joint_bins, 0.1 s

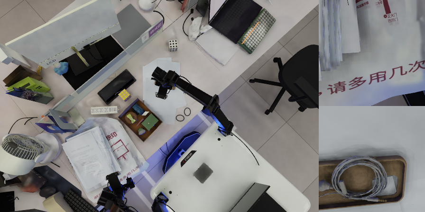R joints 9 132 129 -76 3 -108, 487 -234 115, 16 -2 -99, 88 47 13, 32. L joints 20 76 71 -69 15 43, 270 352 177, 31 -15 -94, -43 -90 0, 87. Camera 307 0 1279, 9 -10 -99, -73 -69 0

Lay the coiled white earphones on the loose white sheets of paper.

127 129 130 128 128 126 90 128 128 128 128 128 128 255
